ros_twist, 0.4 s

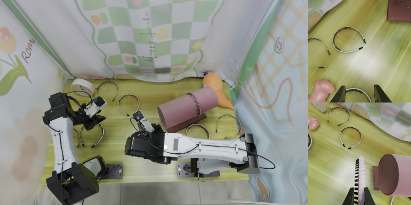R 143 1 238, 72 21 -66, 43 -88 19, 15. L 225 214 185, 41 -51 -76, -82 -57 -6, 41. Camera -111 -38 954, 46 1 -89, -2 -100 -2

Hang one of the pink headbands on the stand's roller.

right_twist: {linear: {x: 0.001, y: -0.003, z: 0.000}, angular: {x: -0.02, y: -0.03, z: 0.02}}
right_gripper: {position: 0.000}
left_twist: {linear: {x: -0.169, y: 0.100, z: -0.153}, angular: {x: 0.35, y: 0.60, z: 0.69}}
left_gripper: {position: 0.042}
